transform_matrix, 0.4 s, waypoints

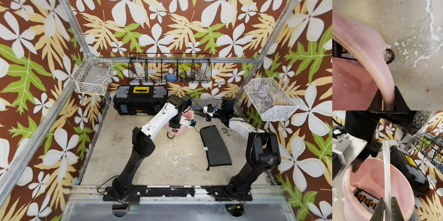R 404 -121 239, 20 97 -13, 87 -11 49, 8. L 343 8 173, 8 0 -100, -98 20 -8, 15. Camera -117 66 894, 63 0 -78, 0 -100 0
right matrix: -0.459 0.866 0.197 0.404 0.211 -0.109 0.971 -0.121 0.863 0.487 -0.133 0.239; gripper: 0.008
left matrix: -0.199 -0.976 0.084 0.343 -0.980 0.199 -0.003 0.008 -0.014 -0.082 -0.996 0.173; gripper: 0.015

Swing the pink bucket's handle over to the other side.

right matrix: -0.466 0.862 0.198 0.403 0.211 -0.109 0.971 -0.121 0.859 0.495 -0.131 0.239; gripper: 0.005
left matrix: -0.199 -0.977 0.083 0.343 -0.980 0.199 -0.002 0.008 -0.014 -0.082 -0.997 0.173; gripper: 0.000
